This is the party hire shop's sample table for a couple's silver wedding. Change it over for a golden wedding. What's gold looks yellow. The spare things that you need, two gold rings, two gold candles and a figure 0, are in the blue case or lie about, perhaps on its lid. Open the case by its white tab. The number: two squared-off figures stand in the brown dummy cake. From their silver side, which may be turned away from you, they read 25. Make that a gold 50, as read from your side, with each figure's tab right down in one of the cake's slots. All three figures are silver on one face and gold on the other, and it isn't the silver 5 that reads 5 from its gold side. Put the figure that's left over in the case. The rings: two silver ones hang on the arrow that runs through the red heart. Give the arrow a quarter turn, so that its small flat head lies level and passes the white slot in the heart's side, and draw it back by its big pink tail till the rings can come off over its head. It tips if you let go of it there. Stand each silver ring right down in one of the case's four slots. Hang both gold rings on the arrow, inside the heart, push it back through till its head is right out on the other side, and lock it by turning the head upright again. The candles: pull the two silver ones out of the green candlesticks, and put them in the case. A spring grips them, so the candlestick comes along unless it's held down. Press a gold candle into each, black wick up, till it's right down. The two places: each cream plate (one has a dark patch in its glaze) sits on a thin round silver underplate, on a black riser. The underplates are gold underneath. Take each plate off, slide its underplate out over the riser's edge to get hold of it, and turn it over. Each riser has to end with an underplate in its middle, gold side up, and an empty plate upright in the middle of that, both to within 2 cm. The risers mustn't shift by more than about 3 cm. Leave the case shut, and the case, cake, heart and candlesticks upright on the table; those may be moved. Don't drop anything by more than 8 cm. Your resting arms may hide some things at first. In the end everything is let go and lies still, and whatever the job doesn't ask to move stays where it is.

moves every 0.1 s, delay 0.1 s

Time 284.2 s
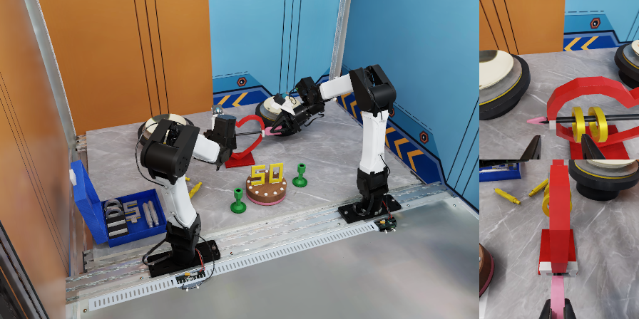C537 R527702555415551486483498598010 L479690539489532594599498513036

L462493470493481495500
L457496467491478495500
R500500499500500500540 L453503467489476495500
R500500499500500500540 L452503467488475496500
R500500499500500500539 L452498467490474495500
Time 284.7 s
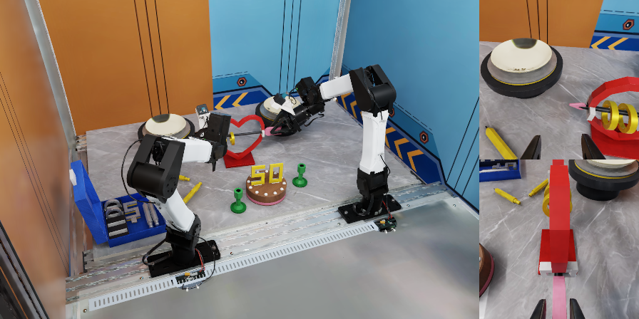C537 R527702555415551486483498598047 L464686527470540586593493536036

R500500500500500500513 L452495466491473495500
R511493501501503500507 L450494463491472495509
R522487503503507501500 L449495460490471495509
R531481505504509502500 L447494457490470494511
R534474505506510503500 L446493454490469494507
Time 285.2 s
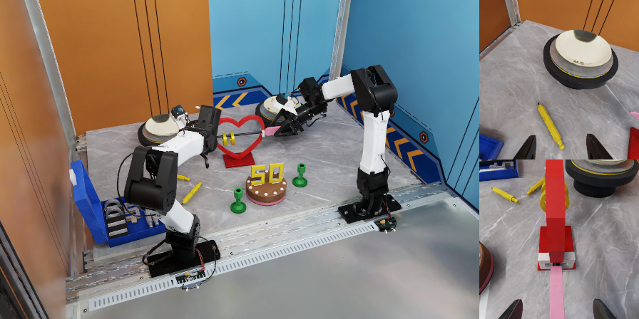C537 R532701556415552490488499599060 L446683514447551568575489565047

R524476503506506502500 L445493452491469494510
R516484498503503501500 L447493451491469494507
R508492495 L448492451491469494510
R506494495 L450491452492470494507
R504493495 L452492453492470494510
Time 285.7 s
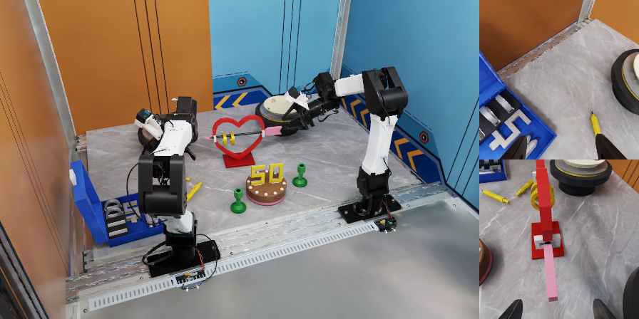C537 R539696558414551498495496600060 L424678497429559538540489591063

R503492496503498501500 L454494454492471493507
R502491497503499501500 L455494456492472492505
R501491498504499502500 L456493457492472492500
R501491499504499502500 L456492458493473492500
R501491499504499502500 L457492459494473492500
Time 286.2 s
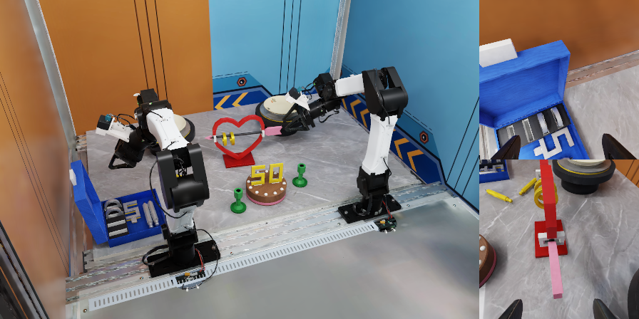C537 R539697557414551497494497600060 L401673477425566498492494600071

R501491499504499502500 L461494463495476492500
R501491499504499501500 L465494468495478493500
R501491499504499501500 L475497477496485494500
R501491499504499501500 L483498484497489494500
R501491500504499501500 L493500491498494495500
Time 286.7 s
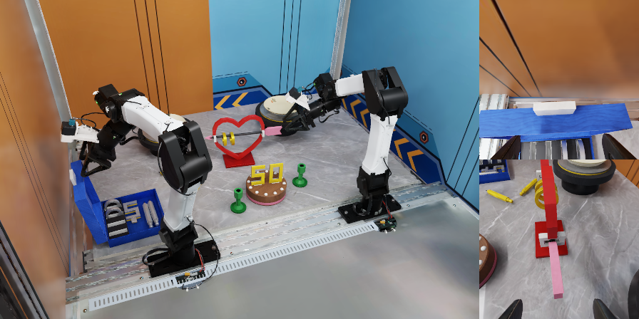C537 R539697557414551496494497600060 L389671466431569478467498595071

R501491500504499501500 L497500496498497496500
R501491500504500501500 L500502498498499497500
R500491500504500502500 L500502498498499497500
R500491500504500502500 L499502499498499497500
R501491500504500502500 L499502499498499497500
R501491500504500501500 L499502499498499497500
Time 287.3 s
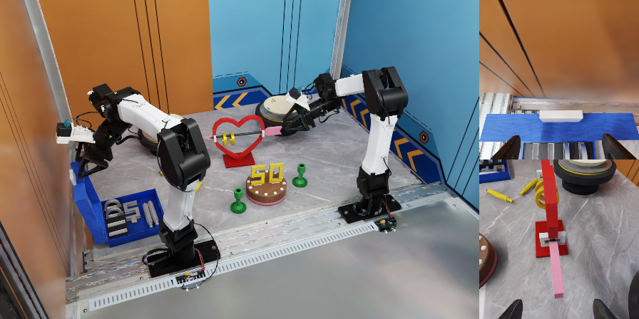C537 R539697557414551496494497600060 L388671465432570477466498594071

R501491500504499501500
R501491500504500501500
R501491500504500501500
R500491500504500501500
R500491500504500501500
R501491500504500501500
R501491500504500501500
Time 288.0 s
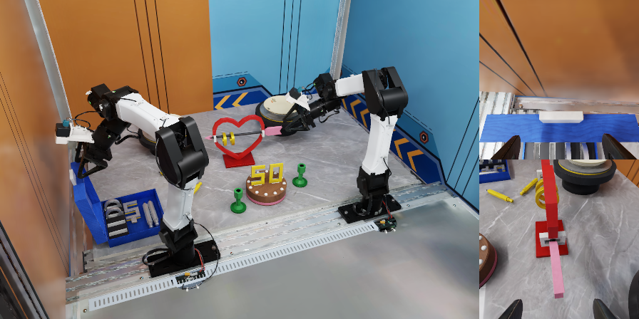C537 R539697557414551496494497600060 L388671465434571475465500594071

R501491500504500501500
R501491500504500501500
R501491500504500501500
R500492500504500501500
R500495500
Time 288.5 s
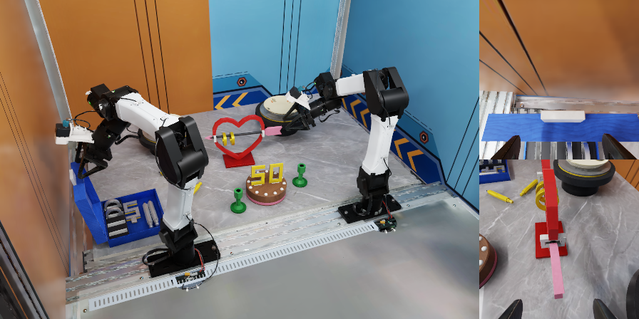C537 R539695557414551497494495600060 L388671465435571475465501594071

hold
hold
hold
L495504499500500501500
L491508499
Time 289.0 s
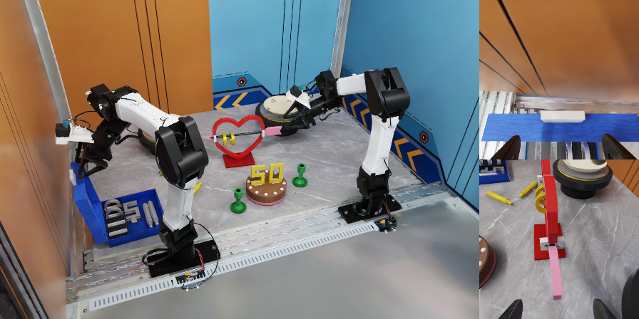C537 R539694557413550498494493600060 L388671465435571475464501593071

L487513498
L486518497499502501500
L488518498498503500495
L490514501499503500495
L493507503499504501500
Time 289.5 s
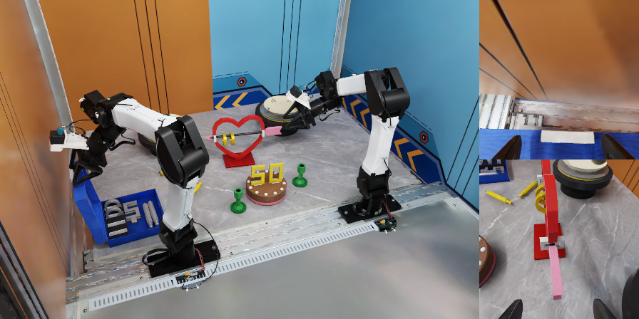C537 R539694557413550498494493600060 L383675463434571474462499593067

L496506503499503500500
L498507502498503500500
L499506501
L500506501
L500506500
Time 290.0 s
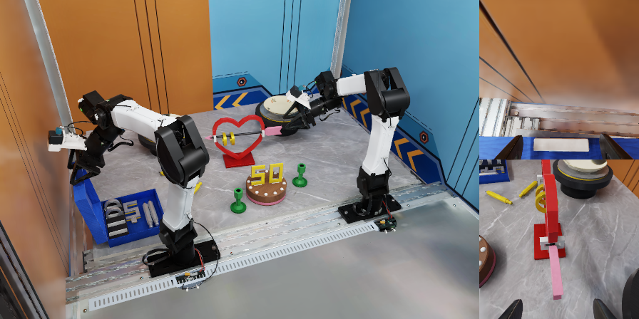C537 R539694557413550498494493600060 L382675464433570475464498593067

L501506500
L501506500
L501506500
L501505500
L501505500
L500504500
L500503500
L500503500
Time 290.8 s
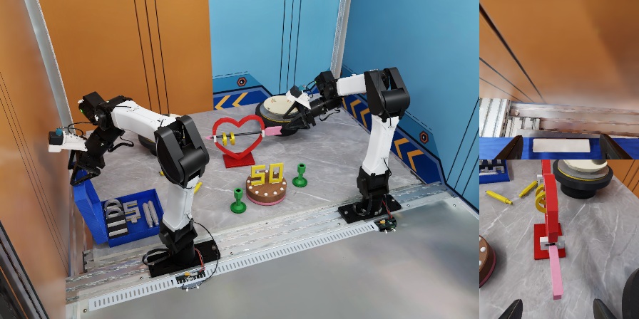C537 R539694557413550498494493600060 L382676464433570475464499593067

L501503500
L501502500
L501502500
L501502500
L501502500
L501502500
L501502500
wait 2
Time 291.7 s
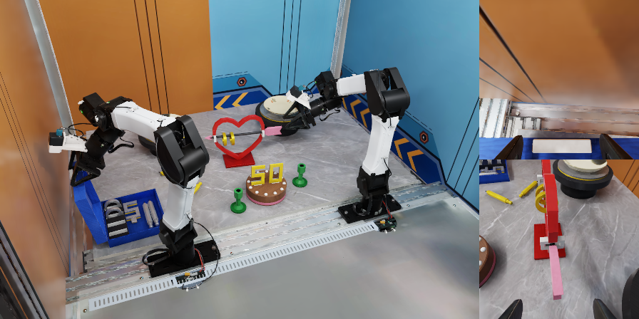C537 R539694557413550498494493600060 L382677463434570475465501594067

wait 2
L500499500501500500495
L500499500501500500495
L500499500501500500494
L500499500501500500494
L500499500501500500494
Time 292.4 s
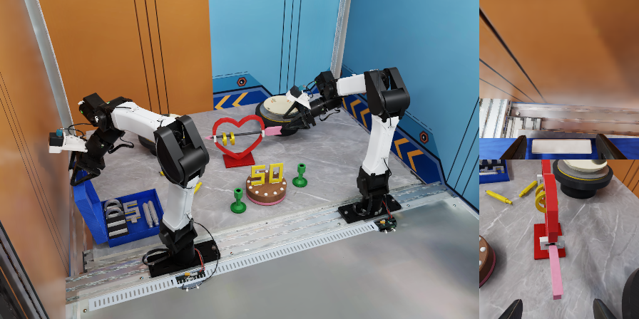C537 R539694557414550498494493600060 L382677463433570475465501594058

L500499500501500500494
L500499500501500500494
L500499500501500500494
L500499500500500500494
L500498500500500500494
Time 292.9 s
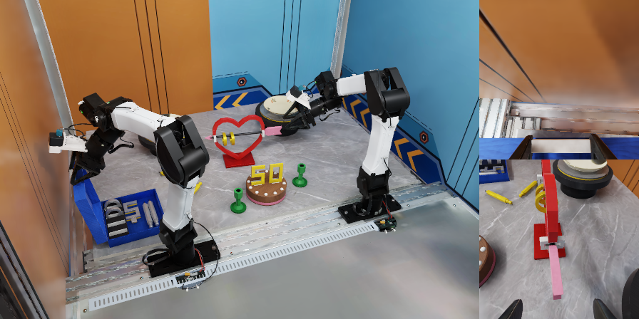C537 R539694557414550498494493600060 L382677464434571475465500594047

L500498500500500500494
L500498500500500501494
L500498500500500501495
L500498500500500501495
L513496506501500499507
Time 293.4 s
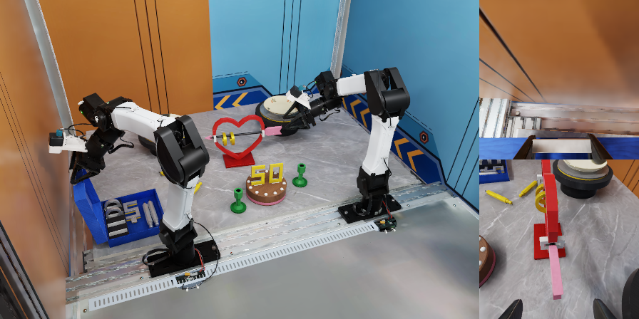C537 R539694557414550498494493600060 L382677464434571475465501594044

L526494512502500496500
L539495515503500494500
L546497517504500492500
L541499513504498492500
L542503512504497491500
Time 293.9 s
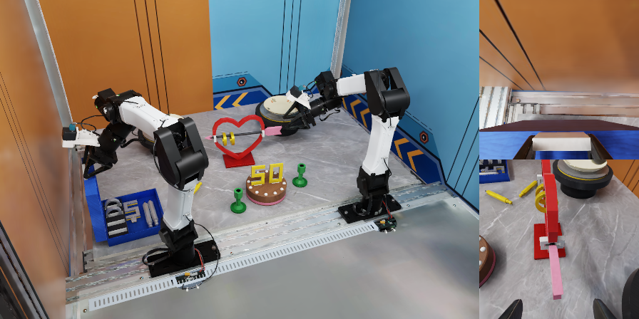C537 R539694557414550498494493600060 L395675469436574477468501595044

L544507512504497491500
L540508511504497491500
L541513512504496490500
L542517513504496489500
L540518513504496490500
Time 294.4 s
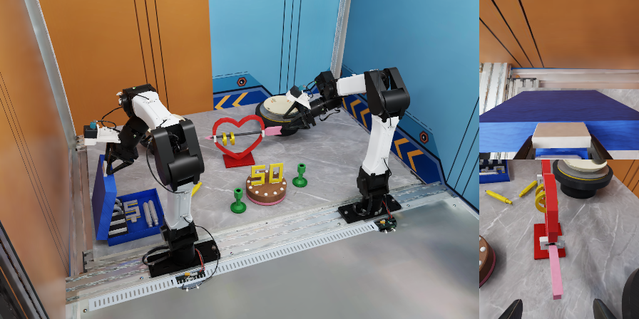C537 R539694557414550498494493600060 L407678474440578480469500595044

L539523513504496489500
L539527512503495489500
L536528512503495489500
L536534512503495488500
L537539513503495488500
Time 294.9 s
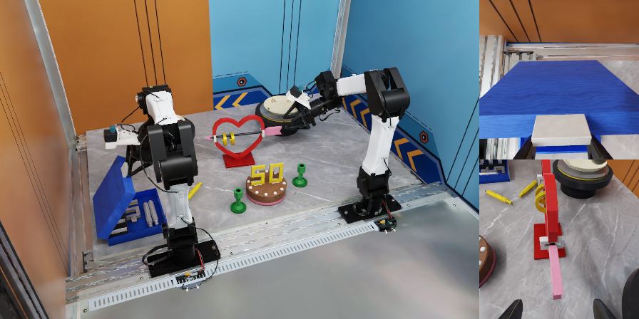C537 R539694557414550498494493600060 L419683478445582484470499595044

L534539512503494488500
L531543512503494488500
L528544511503493489500
L523541509502494491500
L519540508502493492500
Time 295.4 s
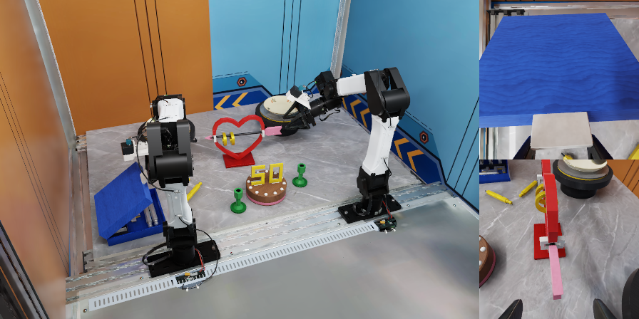C537 R539694557414550498494493600060 L432697483456589488471499596044

L516539507502494493500
L510530504501494495500
L508527503500495496500
L506525502500495497500
L504521501499496498500
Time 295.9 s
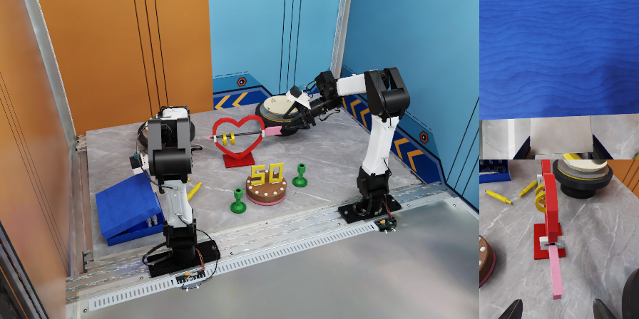C537 R539694557414550498494493600060 L437708485464593490469499595044

L504521501499496499500
L502519500499496499500
L502517500499496499500
L501515500499497499500
L500514499499497500500
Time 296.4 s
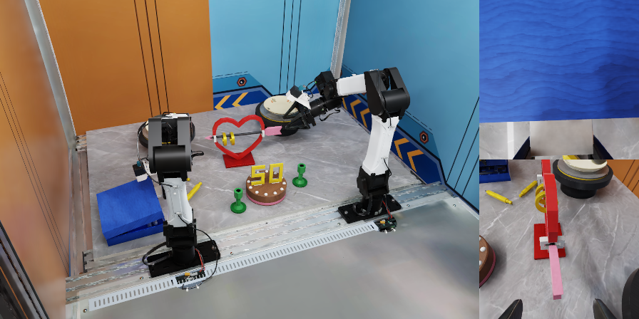C537 R539694557414550498494493600060 L438713486467594490468499595044

L500514499499497500500
L500514499499497500500
L499514499498497500500
L499513499498497500500
L498510499498497501500
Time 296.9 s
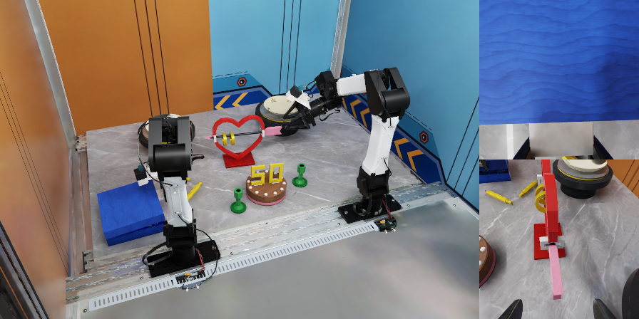C537 R539694557414550498494493600060 L439717486468594491468499595044

L498507498498497501500
L498505498498497501500
L497505498498498502500
L497505498498498502500
L497504498498498502500
L497504498498497502528
L497504498498497502528
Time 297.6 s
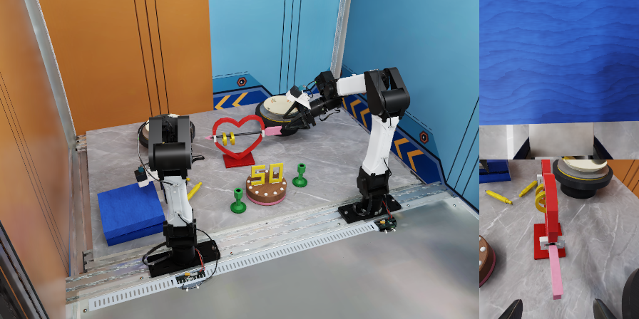C537 R539694557414550498494493600060 L439718487469595492468498595056

L498504496497498501516
L498504492496498501500
L498504491495498501500
L498503490494498501500
L498503490494498501500
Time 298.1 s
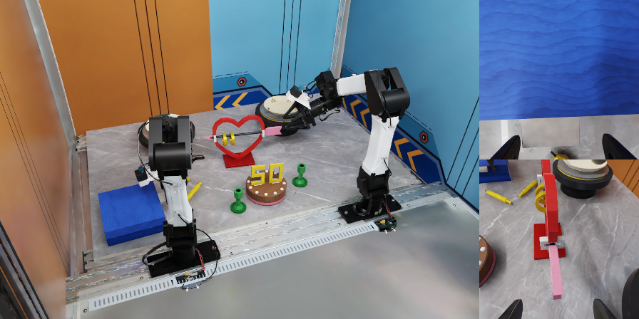C537 R539694557414550498494493600060 L439718488468595494467495594072

L498503490494498501500
L498503490494498501500
L498503490494498501500
L498503490494498501500
L498502490495498501500
L498501491496498501500
L499500493497499501500
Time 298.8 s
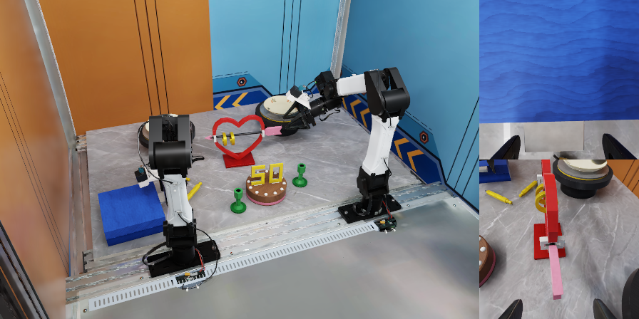C537 R539694557414550498494493600060 L439719487468594491466498594072

L499500494
L499500494
L499500495
L500500495
L500500495
L500500495
L500500495
L500500495
L500500496
L500500497
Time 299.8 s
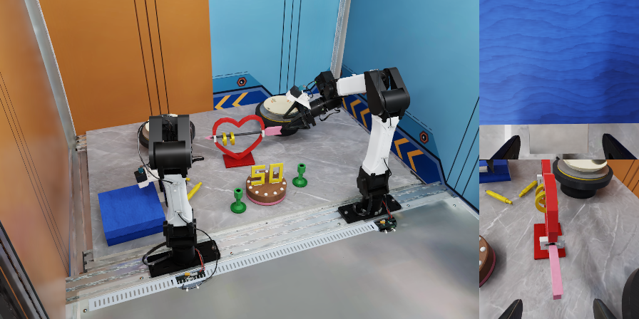C537 R539694557414550498494493600060 L439718486468594489466499594072

hold
hold
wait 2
L504487504505503500500
L509473508511505499500
L506468525507512491500
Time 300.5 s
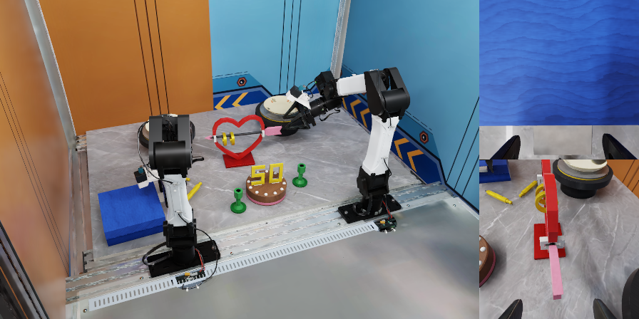C537 R539694557414550498494493600060 L439717486467594490467498594072

L501469542502518484500
L498483555497524477489
L499498554494530473489
L503507551496533471481
L505509553501534470487
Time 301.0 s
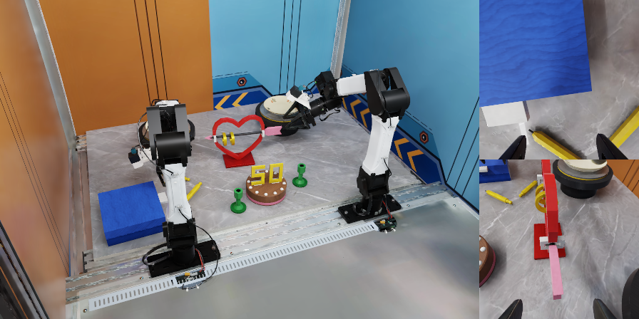C537 R539694557414550498494493600060 L436712504487599492488507599055

L505510556506534470486
L505511557510534470492
L505508552512530474495
L506504545513526477500
L507498533512520482500
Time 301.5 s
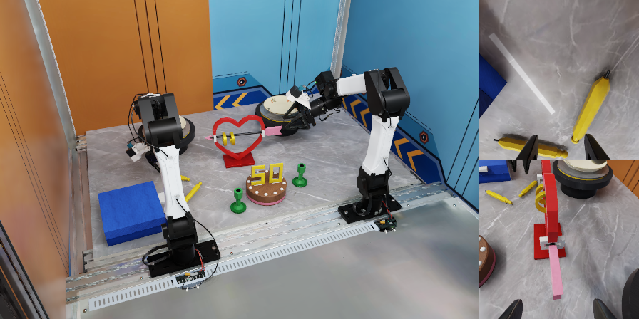C537 R539694557414550498494493600060 L434719523516599494523502597040

L506496526511515486500
L506495517509510490500
L504495512507506493500
L503495510506504495500
L502495510505502496500
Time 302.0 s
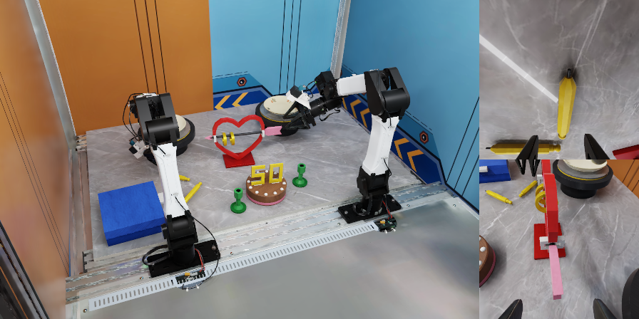C537 R539694557414550498494493600060 L435719527525597497534494594040

L501495510505502497500
L501495510505501497500
L501495510505501497500
L501496510505501497500
L501496510505501497500
L501495510505501497500
L501496510505501497500
L501496510505501497500
L501496510505501497500
L501496510505501497500
L501496510505501497500
L500496509504501498500
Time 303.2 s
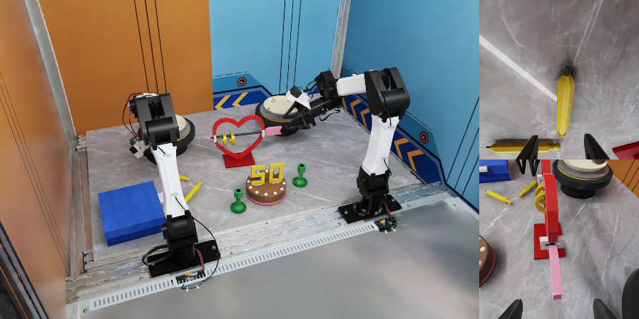C537 R539694557414550498494493600060 L436719528526596498534493594040

L500497507503501499500
L500499505
L500500503
L500500503
L500500502
L500500502
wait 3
L503507500499501498500
L506513499497501497500
L509520498495501497500
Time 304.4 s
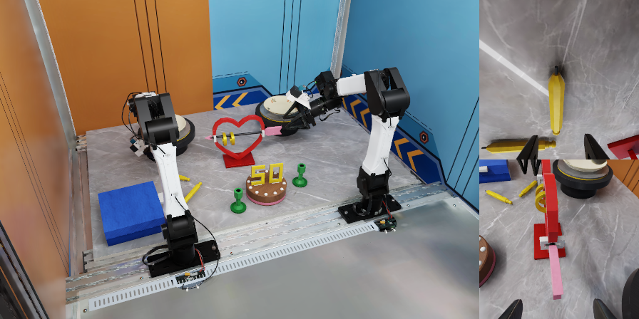C537 R539694557414550498494493600060 L436719529528596499535491593040

L511524497493502497500
L511524496493502497500
L512523496493502497500
L509517497495502498500
L507512498497501499500
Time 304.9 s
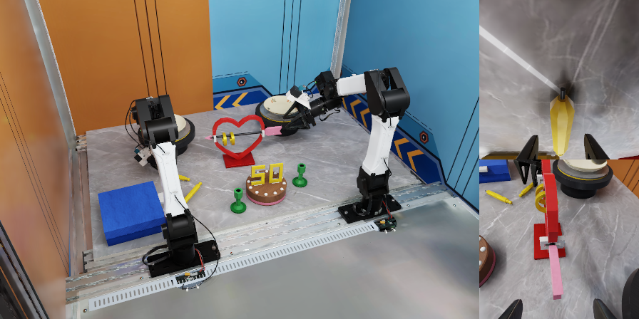C537 R539694557414550498494493600060 L439729528532594489536498593040

L505506499
L504503499
L504502498
L504502498
L504502498
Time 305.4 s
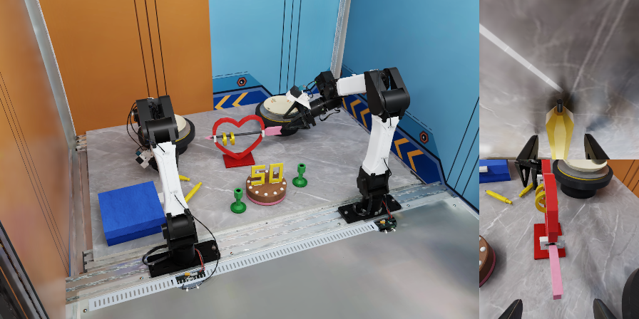C537 R539694557414550498494493600060 L439729528532594489537498593040

L504502498
L504502497
L504502497
L503502497
L503502497
L503502497
L503502497
L503502497
L503502497
L502502497
L502501497
L501501498
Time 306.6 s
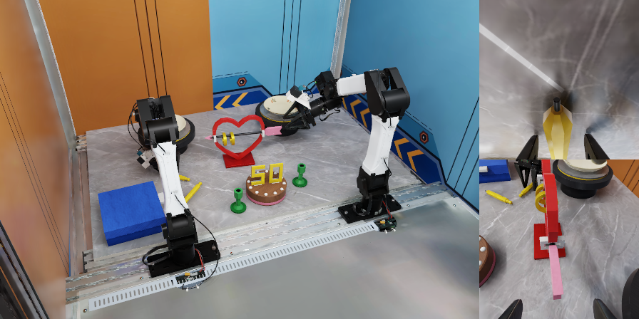C537 R539694557414550498494493600060 L440730528532594488538499593040

L500501498
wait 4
R508486490498503495500 L500500499499500500460
R515473479497507490500 L500500499500500500460
R525464466496509487500 L500500499499500500484
R531461459496510487500 L500500499499500500486
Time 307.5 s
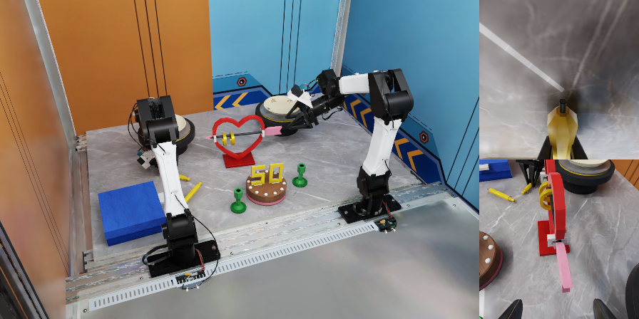C537 R543688552417556502498494600060 L440730528533594488538499593015

R535471453494510486500 L500500499499500500486
R537482449491510485500 L499500499499500500486
R540488447490511485500 L501485497500500501490
R541490447490511485500 L503471495501501501490
R541494446491511485500 L514458480508504505490
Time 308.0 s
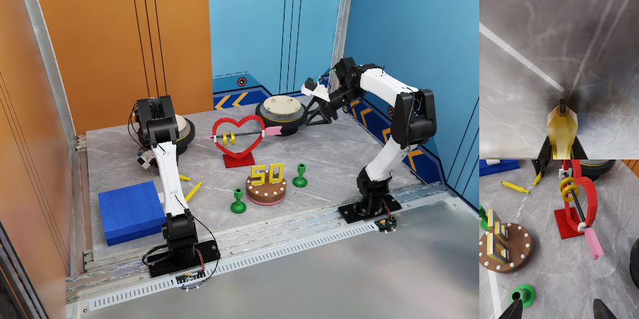C537 R556676532426567509507495600060 L441730527533594487538499593015

R541497445491512484500 L525445468516508509490
R533505456491511484500 L535436463523511513490
R526511468491510485500 L535436473528512516490
R517513482492509488500 L537444484530512517490
R512512490493507491500 L538451488529511517490
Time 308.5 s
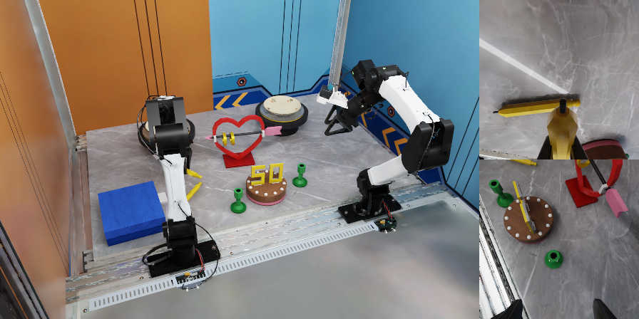C537 R567675515439578513518498598060 L457709511522597505553484583015

R508509494495506493500 L541454495529510516490
R506508496496504495500 L543453500530509516490
R504507498497503496500 L545454507530507516490
R502506500497502498500 L546455512531506516490
R501504500498502498500 L547458518532504515490
